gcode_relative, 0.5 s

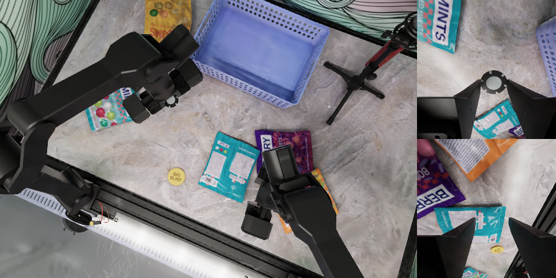R 184 -108 75, -4 24 -97, -100 -5 3, 48. L 312 180 113, 6 -3 -100, 85 -53 7, 35. Camera 148 -1 761, 17 8 -98, 40 -92 0

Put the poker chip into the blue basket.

T1 G91 G1 X0.0 Y0.0 Z0.0 A0.0 B0.0 C0.0 S49.0
T2 G91 G1 X122.9 Y-67.4 Z7.5 A3.4 B-13.4 C-27.9 S0.0
